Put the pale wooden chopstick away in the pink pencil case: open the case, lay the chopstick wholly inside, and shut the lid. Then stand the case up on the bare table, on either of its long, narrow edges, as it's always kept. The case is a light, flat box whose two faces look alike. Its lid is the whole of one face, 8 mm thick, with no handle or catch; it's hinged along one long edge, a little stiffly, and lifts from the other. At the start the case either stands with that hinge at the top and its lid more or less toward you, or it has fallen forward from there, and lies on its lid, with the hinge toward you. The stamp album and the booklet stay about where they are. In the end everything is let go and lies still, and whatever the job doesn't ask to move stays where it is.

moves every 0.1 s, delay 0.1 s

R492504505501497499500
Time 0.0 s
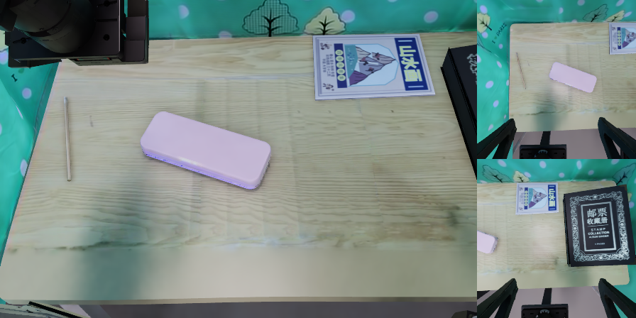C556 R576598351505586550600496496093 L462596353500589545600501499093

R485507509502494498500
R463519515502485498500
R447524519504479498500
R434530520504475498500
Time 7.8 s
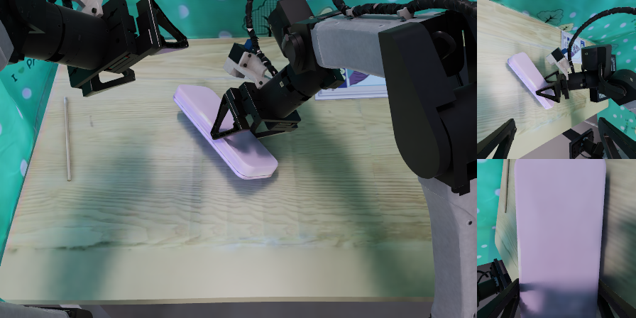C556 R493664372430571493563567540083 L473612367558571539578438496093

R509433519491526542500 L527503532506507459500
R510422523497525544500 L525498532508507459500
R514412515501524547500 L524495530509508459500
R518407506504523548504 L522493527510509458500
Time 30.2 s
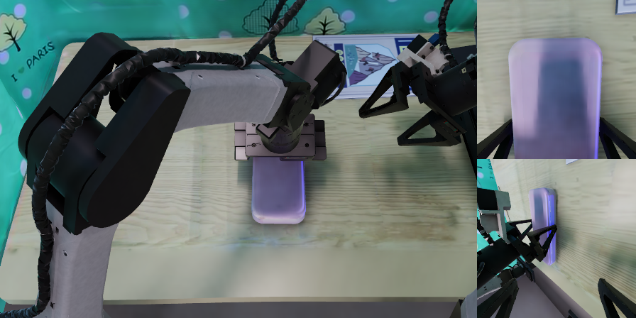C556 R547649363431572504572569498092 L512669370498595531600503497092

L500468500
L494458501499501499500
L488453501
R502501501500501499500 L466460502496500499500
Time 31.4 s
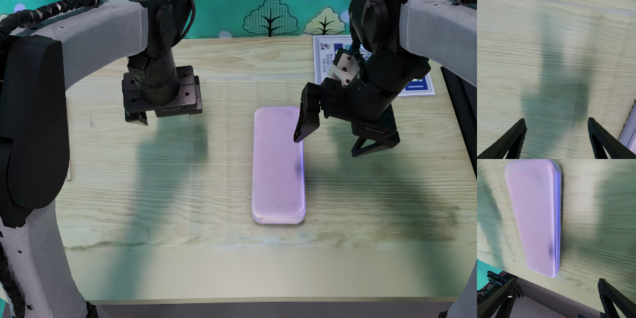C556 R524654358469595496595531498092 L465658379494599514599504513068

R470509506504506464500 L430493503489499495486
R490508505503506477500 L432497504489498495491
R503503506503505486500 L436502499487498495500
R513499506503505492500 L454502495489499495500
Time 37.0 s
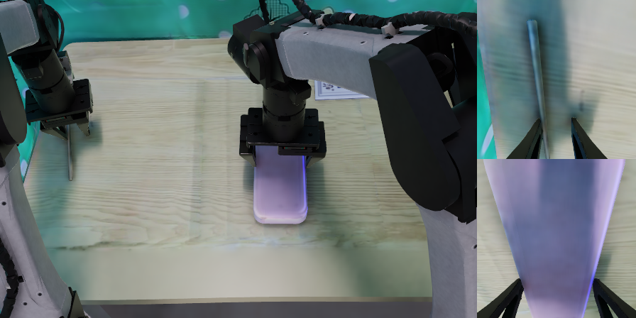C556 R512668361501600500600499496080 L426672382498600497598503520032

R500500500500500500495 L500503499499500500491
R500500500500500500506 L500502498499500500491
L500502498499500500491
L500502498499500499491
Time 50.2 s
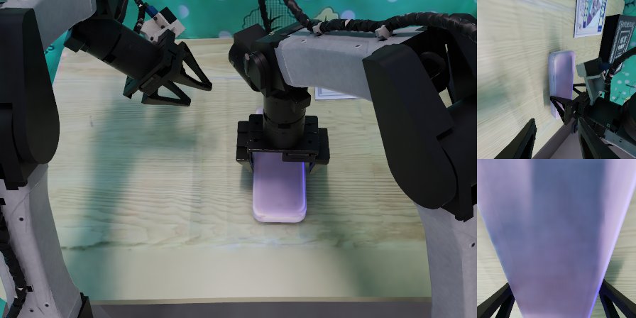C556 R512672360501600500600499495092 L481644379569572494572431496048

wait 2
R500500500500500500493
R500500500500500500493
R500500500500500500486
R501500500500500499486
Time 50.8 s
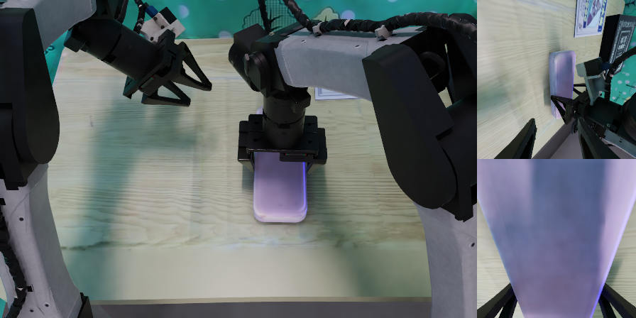C556 R512672361501600500600499495085 L481644379569572494572431496048

R500500500500500499486
R500500500500500499486
R501500500500500499493
R501500500500500499493
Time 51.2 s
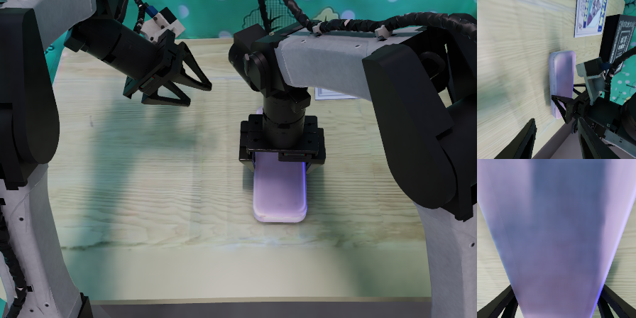C556 R512672361501600500600499495082 L481644379569572494572431496048

R499497500499499501493
R497494499499498502490
R491487502500498512490
R485480504501497521490
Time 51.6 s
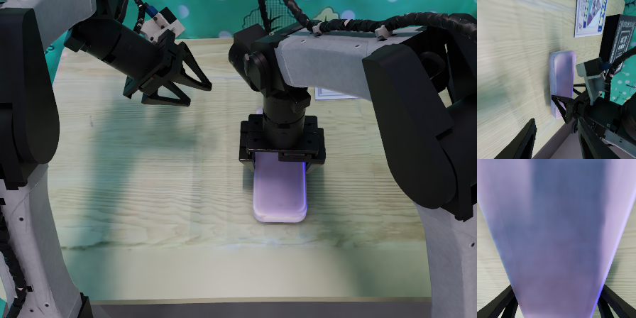C556 R512672361501600500600499495082 L481644379569572494572431496048

R483475504502496532490 L503499502
R481471503504495541490 L507499503500498500500
R482468502505495546490 L518497504
R481467503506495547490 L527495503
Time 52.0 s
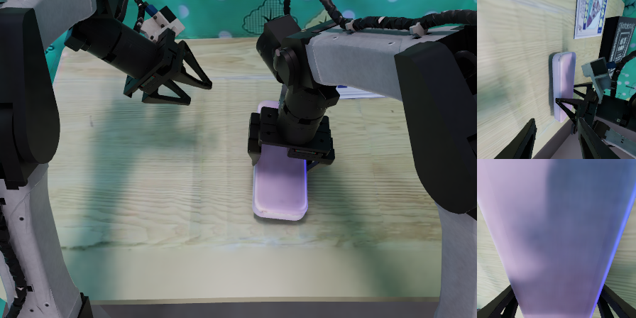C556 R512669361478598500597522494082 L481644380569572495572431496048

R483467503506495546490 L536493501
R485468503507496544490 L538491500
R489474501506497534490 L527491500501499500500
R492480500504498524490 L516491500502500500500
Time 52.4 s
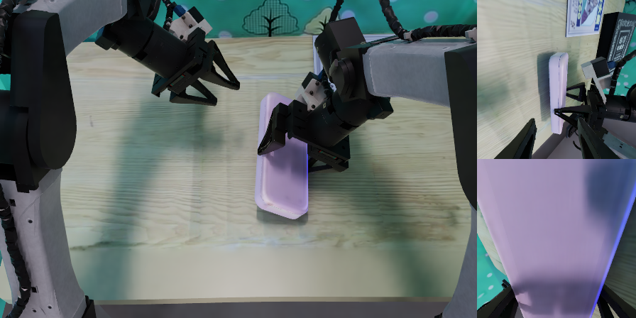C556 R512666361444583502583556492082 L493644379568573492573431497048

R492482500504497515490 L506491501
R492483500504497510490 L501491502
R492484500504497508490 L500491502
R492485501505497507490 L500492502
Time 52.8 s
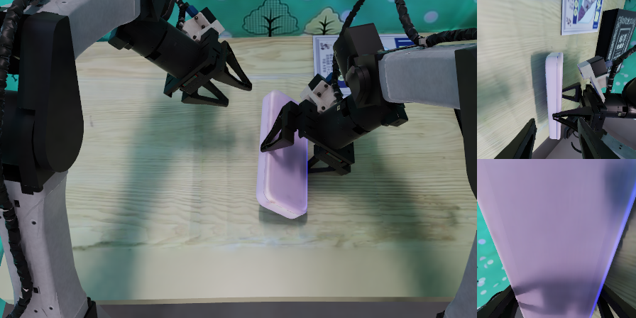C556 R512665360436577502576564491082 L496644379568573491573431497048

R493485501505497507490 L500491502
R493485501505497507490 L500492501
R494486502505498506490 L500492501
R495487503505499504490 L500493500
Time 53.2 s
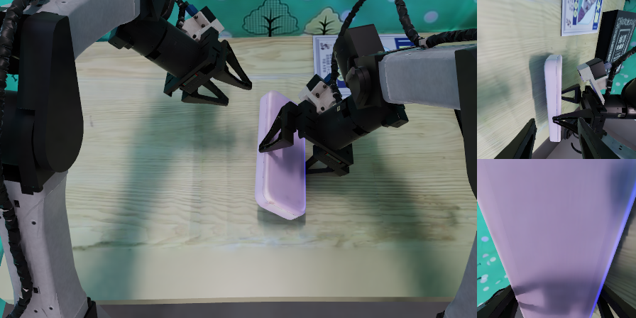C556 R511664360433575501574567493082 L496643379568573492573432497048

R497491503504499503490 L500494500
R499496502 L500497500
hold
hold
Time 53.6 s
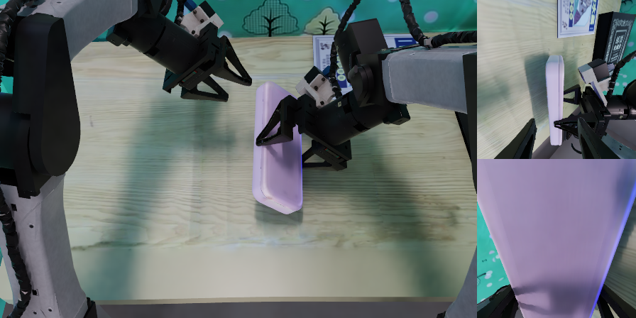C556 R510661361431572504572570496082 L496641379568573493573431495048

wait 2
L503503501500500499500
L506504503
L512511505500500497500
L517517505500500496500
L522524503498501496500
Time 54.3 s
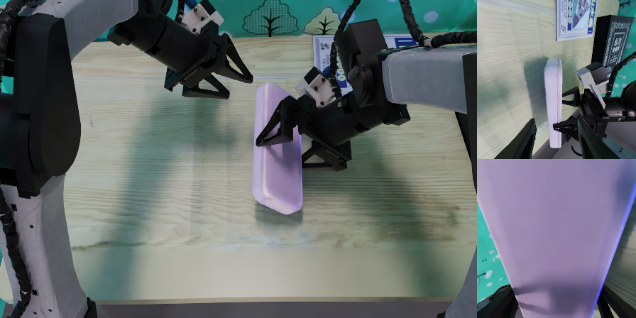C556 R510661360430572504572570497082 L497641381569572496572431494048

L522529499496501497500
L518530498495501497500
L514529496494500498500
L512527496494500498500
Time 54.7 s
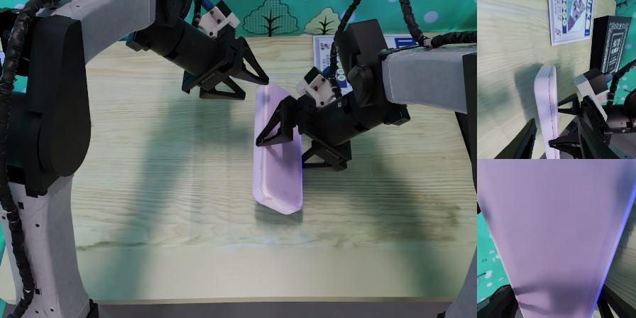C556 R510661360430572504572570497082 L502644382570571497571430492048

L511525495494500498500
L511525494494501499500
L509525493494501499500
L508525491493501499500
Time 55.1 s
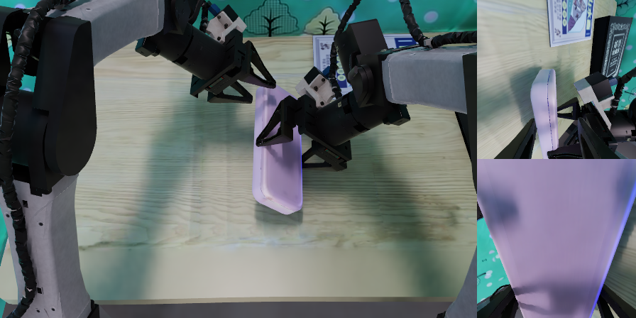C556 R510661360430572504572570497082 L505646382570571497571430492048

L507525489493501500500
L506524489493501500500
L505523490493502500500
L504522490493502500500
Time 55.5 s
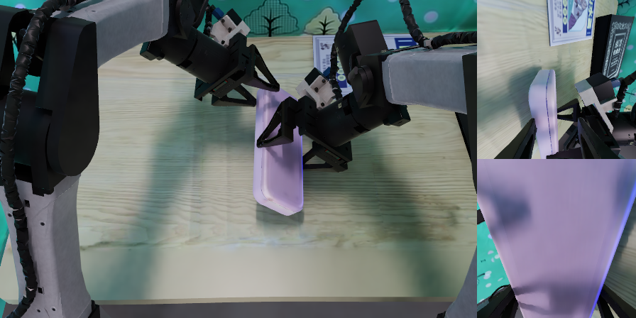C556 R510662360431572504572569496082 L506648382571571497570429493048

R499499501 L503521491493502500500
R499498501 L503521491493502500500
R499498501 L503521491493502500500
R498498502 L503518491494502500500
R496496503 L503513492496501500500
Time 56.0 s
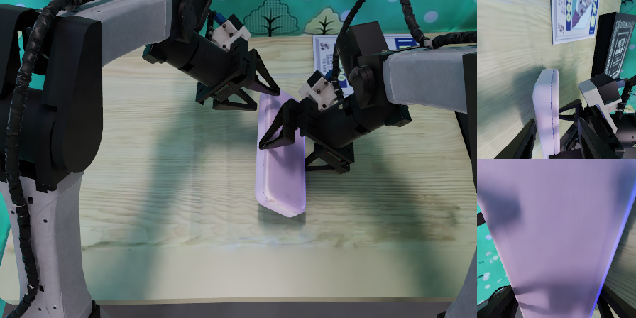C556 R511662360432573503573568494082 L507651381570571494571429495048

R497497502 L501504495
R499498501 L499496501
L499494504
L499494504
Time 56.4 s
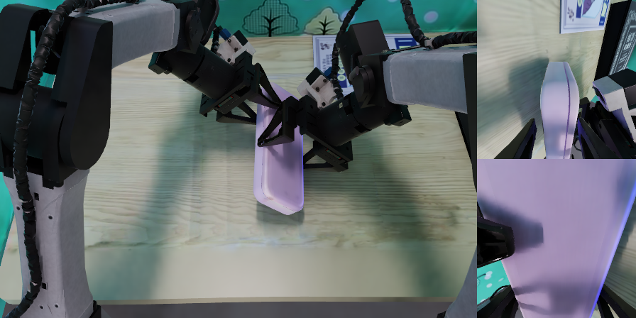C556 R510662361431572504572569496082 L508655378570571490571430497048

L500494503
L500495502
L500495502
L500495501
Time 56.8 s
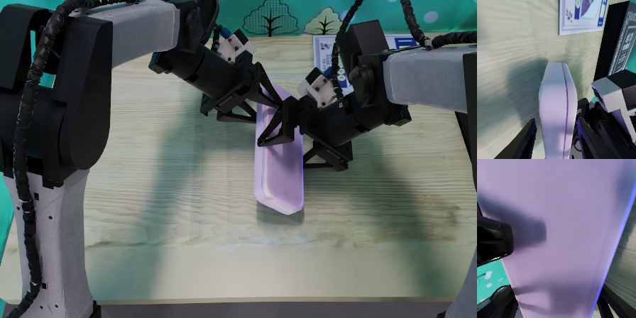C556 R510661361431572504572569496082 L508654379570571490571429496048

L499495501
L499496501
L500496501
L500496500
L499497500
hold
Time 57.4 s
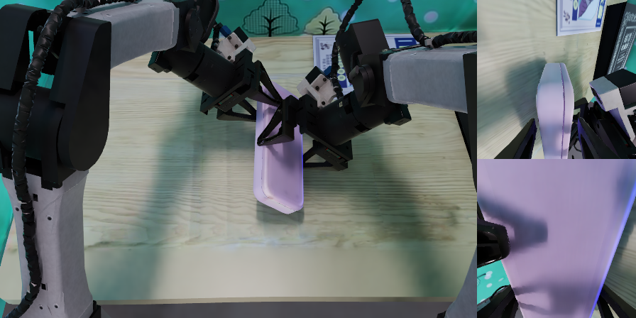C556 R510661361431572504572570496082 L508653379570570491570429495048

hold
L499502500
L499502500
L499502500499500500493
L500502500499500500493
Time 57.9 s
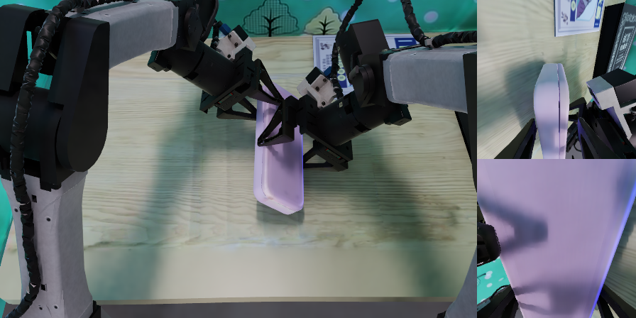C556 R510661361431572504572569496082 L508653379571570491570429495047

L500502500499500500486
L500502500499500500486
L500502500499500500486
L501501499499501500486
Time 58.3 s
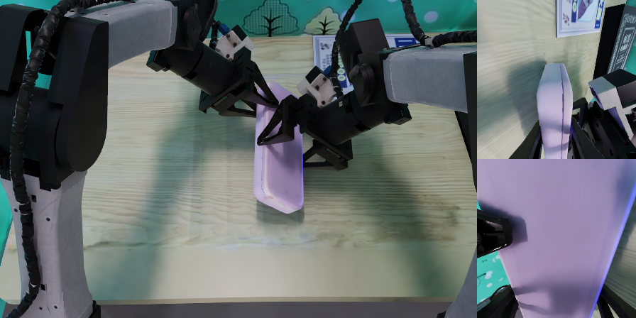C556 R510661361431572504572570496082 L507653379570571492571429495030

L502501498499501500486
L502501499499501500493
L502501499500501500493
R500501499499501499514 L501501500500500500493
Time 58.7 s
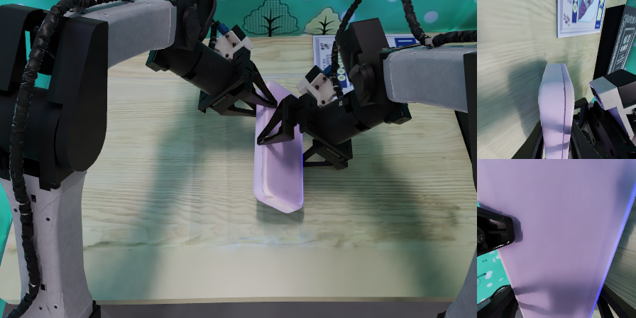C556 R510661361430572504572570496082 L507653379570571492571429496028

R500502499499501499512
R501501500499501499508
hold
hold
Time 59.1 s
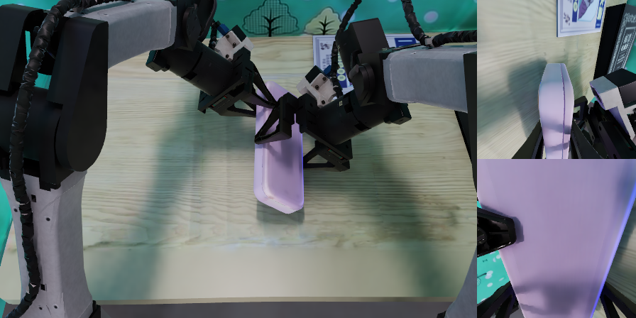C556 R510661361430572504572570496092 L507653379570571492571429495028

hold
R506498495498499499500
R510494490497498499500
R522484487497496499500
R533473487499495500500 L499501500
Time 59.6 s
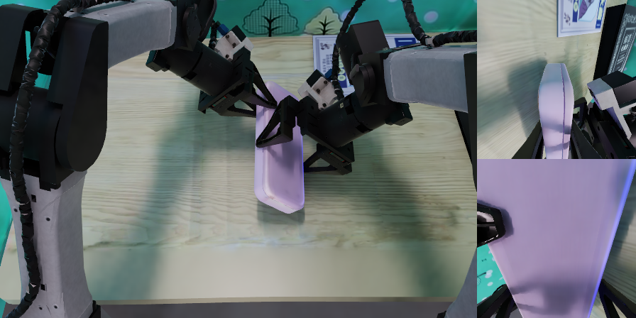C556 R511661359431573501572569494092 L507653379570571491571429496028

R549466488500495501500 L497504499499500504490
R559465487500495502500 L494507497498499509490
R557468489500495502500 L492508496498498520490
R552471490501496503500 L490508496499498531490
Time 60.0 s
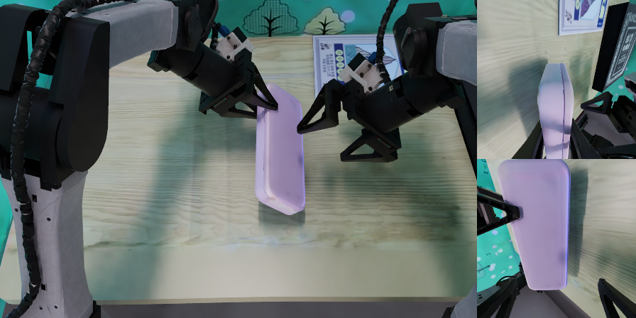C556 R528652360432574503573568494092 L507654379568573491573431497028

R533479493501496503500 L492505496500499538490
R518487495500497503500 L491505494500499543490
R505494495499497503500 L487506493499498546490
R498498496499497503500 L483505492499497548490
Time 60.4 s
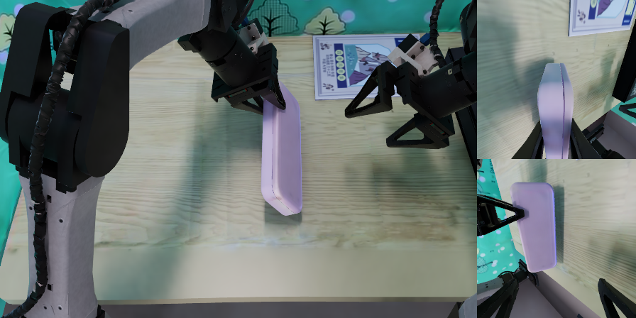C556 R542646361433573507573568495092 L511653379544590493589456494028

R497500497499498502500 L486504494500498545490
R497500498499498502500 L489503497502499541490
R498500498499498502500 L490506498502499530490
R498500498499498502500 L490509499502499520490
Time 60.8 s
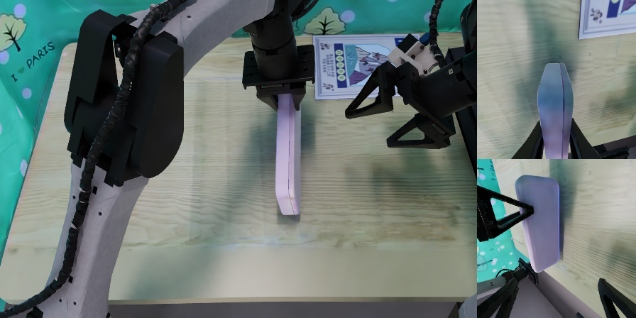C556 R541646360432573506573568496092 L517653379512599496599488491028

R498500498499499502500 L485509498501499514490
R498500499 L485508501501499510490
L486507502501499509490
L486507502501500509490
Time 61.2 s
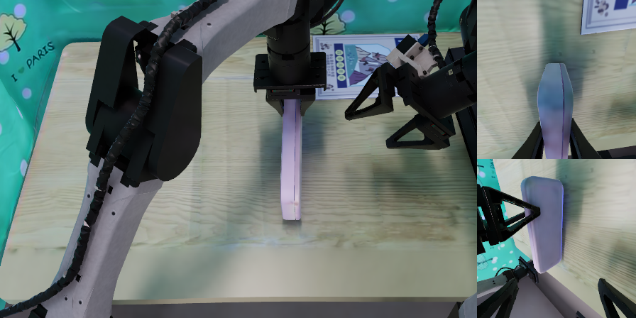C556 R541646360432573505573568497092 L518654378505600496599494491028

L486507502501500509490
L486507503501500509490
L487507503502500509490
L487506503502500509490
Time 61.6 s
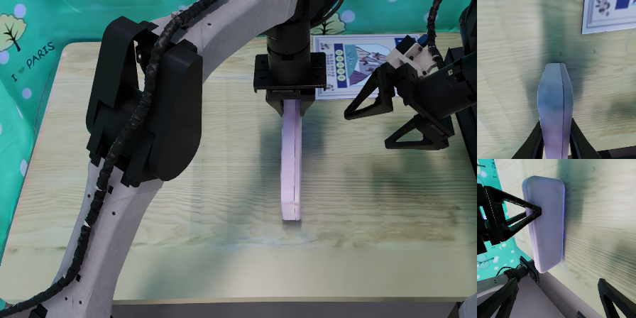C556 R541646360431572505572569496092 L518655378505600495600495492028

L487506503502500508490
L488506503502501507490
L491505503502501506490
L493504503502501505490
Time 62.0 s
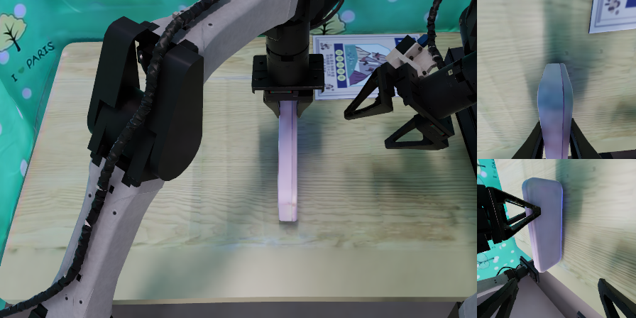C556 R541646360431572505572569496092 L516655378501600495600498493028

L495504503502501503490
L497503503
L499503502
L500501501
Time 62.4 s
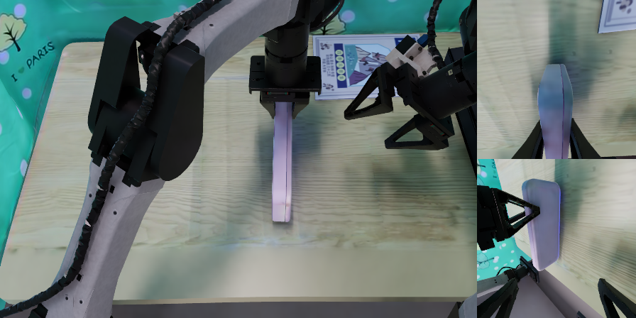C556 R541646360431572505572569496092 L514656378498600496600502492028

L500501502
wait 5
L501501501500501500539
L500501501500501500539
L502499499499500498524
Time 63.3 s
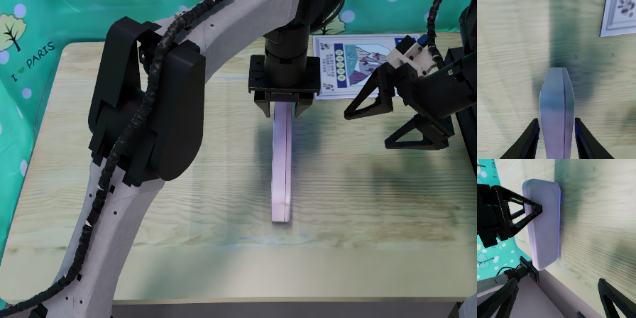C556 R541646360431572505572569496092 L514657379495600498599505491053

L505495495498499496500
L505493495498498496500
L505493495498498496500
L503489493497498497500
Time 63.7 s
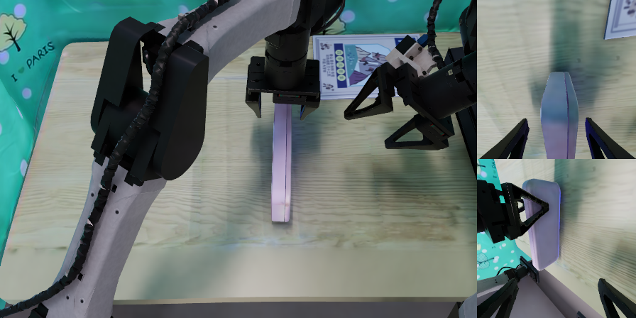C556 R541646360431572505572569496092 L513658380494600498599505490065

L500485491496498499500
L500475494498499499500
L502466499500499498500
L505460505506500493500
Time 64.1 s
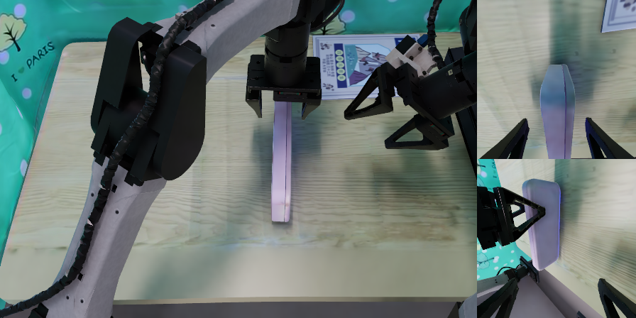C556 R541646360431572505572569496092 L514655378496600496599504491065

L505457509511500488500
L492456500516501483500
L482446496523501477500
L477450490521500480500
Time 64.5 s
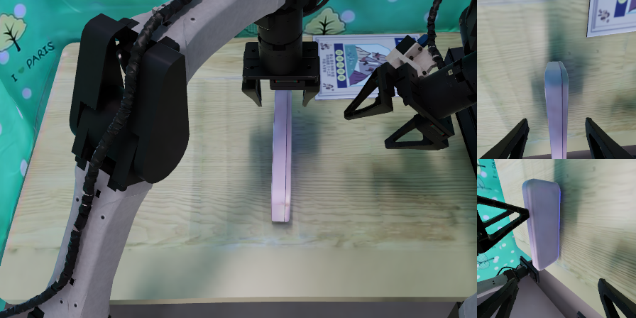C556 R541646360431572505572569496092 L511647376504600501600497491065

L481457493519499484500
L495476502513500489500
L502492503506501494500
L506496507504502496500
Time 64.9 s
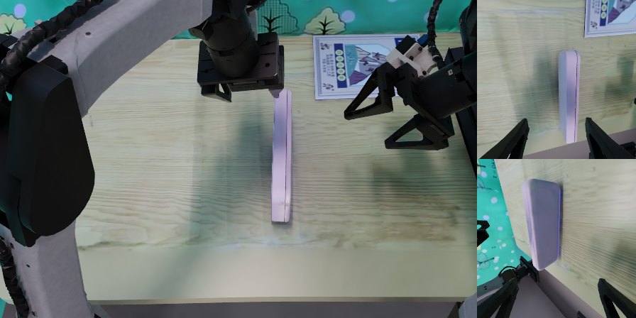C556 R541646360431572505572569496092 L502635371516598515599485492065

L506495507504501497500
L504496506503501497500
L504496505503501497500
L503497504502501498500
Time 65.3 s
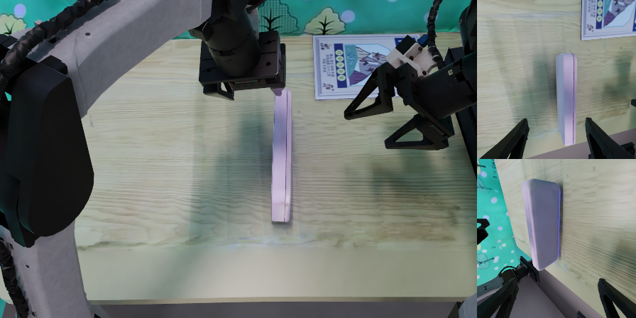C556 R541646360431572505572569496092 L503635372518597517598484491065

L501497502
L500498501
hold
hold
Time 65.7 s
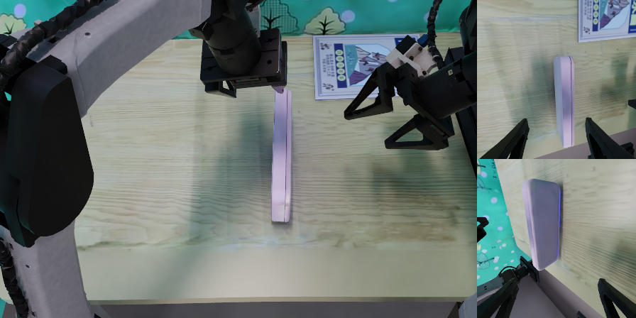C556 R541646360431572505572569496092 L504635373519597518598482490065

hold
hold
hold
hold
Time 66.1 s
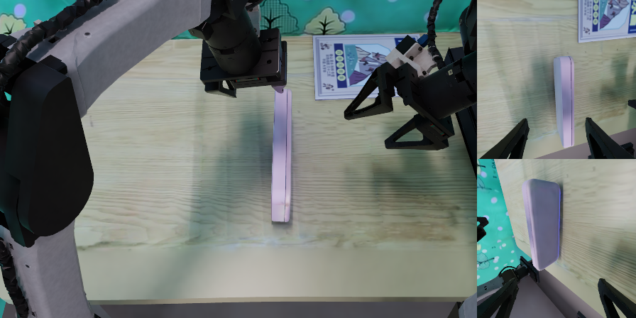C556 R541646360431572505572569496092 L504635373519597518598482490065

hold
hold
hold
hold
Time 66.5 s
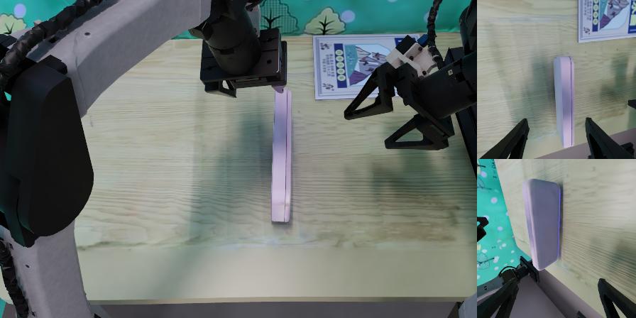C556 R541646360431572505572569496092 L504635373519597518598482490065

hold
hold
hold
hold
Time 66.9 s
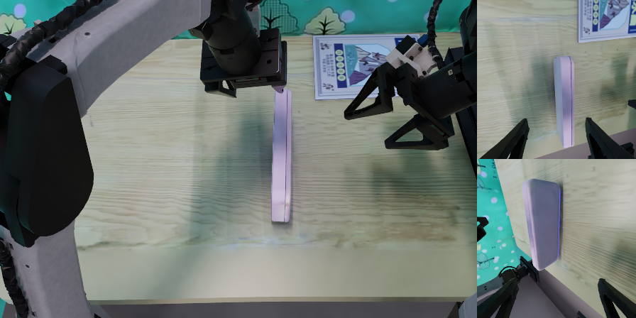C556 R541646360431572505572569496092 L504635373519597518598482490065

done
